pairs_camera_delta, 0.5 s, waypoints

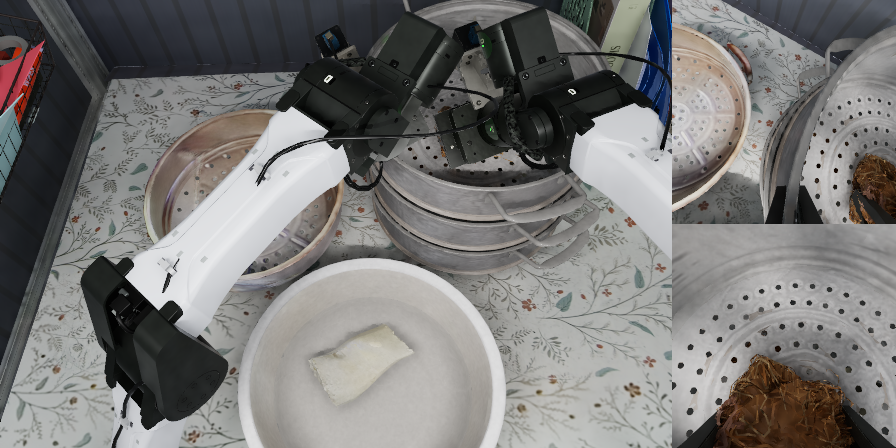R 173 -125 749, -15 -11 98, 93 -37 10, 74. L 45 -116 712, 3 -16 99, 89 -45 -11, 9. Camera 793, -10 -48 -87

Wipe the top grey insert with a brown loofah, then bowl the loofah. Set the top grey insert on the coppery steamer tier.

R: position x=+6 y=+27 z=-13 rotation rx=-3.8 ry=+1.1 rz=+0.1 grip=-40 | L: position x=+0 y=+0 z=+0 rotation rx=+0.0 ry=+0.0 rz=+0.1 grip=-9
